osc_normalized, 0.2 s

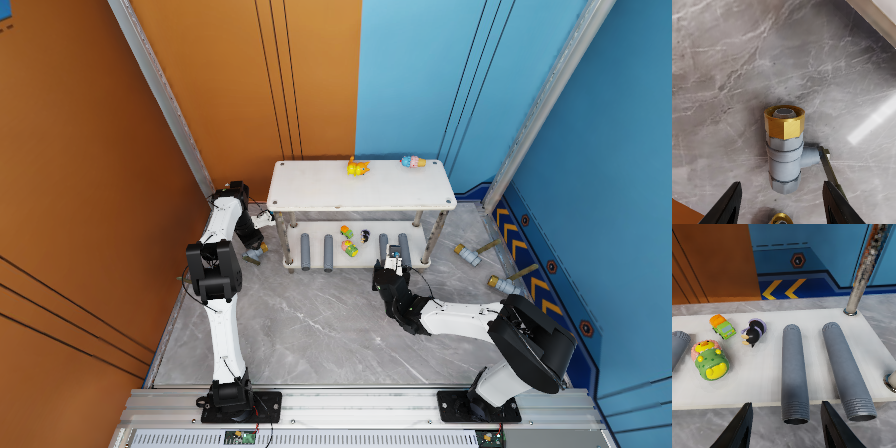R 357 -95 140, 94 -1 -34, -2 -100 -2, 51. L 486 353 83, 13 -2 -99, -80 -59 -9, 59. Camera -124 53 893, 65 1 -76, 0 -100 -1

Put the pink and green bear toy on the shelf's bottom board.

[-0.003, 0.002, 0.003, 0.000, 0.000, 0.000, -0.05, 0.000, 0.000, 0.000, 0.000, 0.000, 0.000, -0.24]
